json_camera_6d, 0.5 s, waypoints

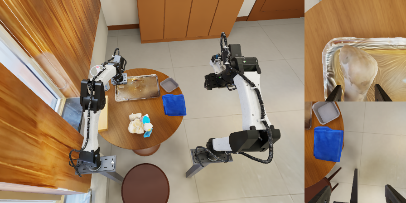R 293 -82 773, -7 16 99, 99 -14 9, 71. L -215 -127 1116, -1 25 97, 99 -10 4, 43. Camera 900, -3 -53 -85
{"right": {"position": [0.293, -0.082, 0.773], "rotation": [-0.152, -0.978, 0.144, 0.986, -0.141, 0.087], "gripper": 0.071}, "left": {"position": [-0.215, -0.127, 1.116], "rotation": [-0.107, -0.963, 0.248, 0.994, -0.100, 0.038], "gripper": 0.043}}

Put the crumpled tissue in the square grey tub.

{"right": {"position": [0.238, -0.049, 0.788], "rotation": [-0.244, -0.951, 0.190, 0.965, -0.219, 0.143], "gripper": 0.070}, "left": {"position": [-0.222, -0.149, 1.043], "rotation": [-0.109, -0.972, 0.208, 0.994, -0.104, 0.032], "gripper": 0.044}}
